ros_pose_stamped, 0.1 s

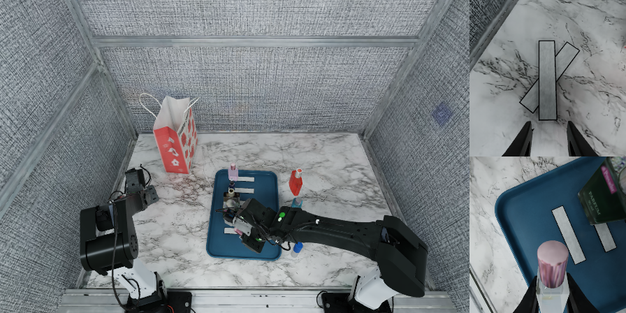R 188 30 92, 20 38 -90, 90 -44 1, 25. L 368 430 38, 52 27 -81, 47 -88 1, 37. Camera -119 58 896, 63 1 -78, 1 -100 -1
right_pose: {position: {x: 0.1876, y: 0.0299, z: 0.0915}, orientation: {x: -0.828, y: -0.516, z: -0.188, w: 0.112}}
right_gripper: {position: 0.0254}
left_pose: {position: {x: 0.3680, y: 0.4299, z: 0.0375}, orientation: {x: -0.923, y: -0.234, z: -0.298, w: 0.070}}
left_gripper: {position: 0.0370}

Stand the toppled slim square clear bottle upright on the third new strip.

right_pose: {position: {x: 0.1956, y: 0.0590, z: 0.1176}, orientation: {x: -0.821, y: -0.449, z: -0.308, w: 0.171}}
right_gripper: {position: 0.0000}
left_pose: {position: {x: 0.3682, y: 0.4299, z: 0.0377}, orientation: {x: -0.923, y: -0.234, z: -0.299, w: 0.071}}
left_gripper: {position: 0.0365}
